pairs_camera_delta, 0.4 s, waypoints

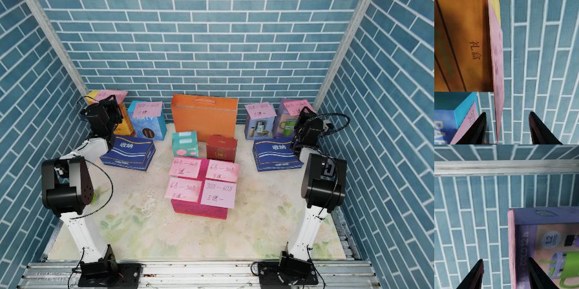R 393 -143 952, 20 -73 65, -2 66 75, 49. L -444 -186 913, -12 -74 66, 1 -67 -74, 50. Camera 874, 1 -64 -77

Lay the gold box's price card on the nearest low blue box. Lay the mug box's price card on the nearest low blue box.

R: position x=+0 y=+0 z=+0 rotation rx=+0.0 ry=-0.1 rz=+0.0 grip=+1 | L: position x=+1 y=+2 z=+1 rotation rx=-0.2 ry=+0.2 rz=+0.4 grip=+1
